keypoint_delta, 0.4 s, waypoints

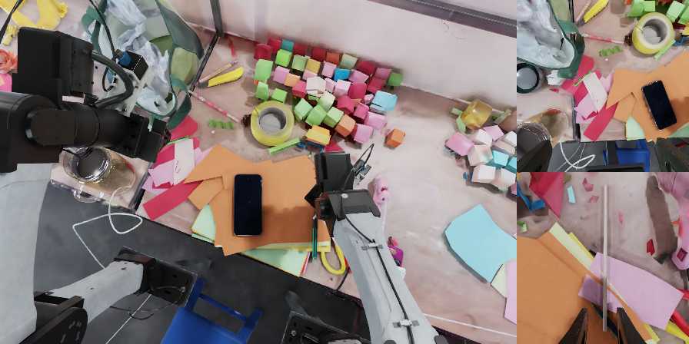R 179 687 123, 20 95 23, 74 0 -67, 29. L -205 464 213, 17 91 38, 93 -2 -37, 92. Camera 768, 0 96 27, 100 0 0

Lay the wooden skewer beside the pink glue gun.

R507538507503502494497501500 L500500500
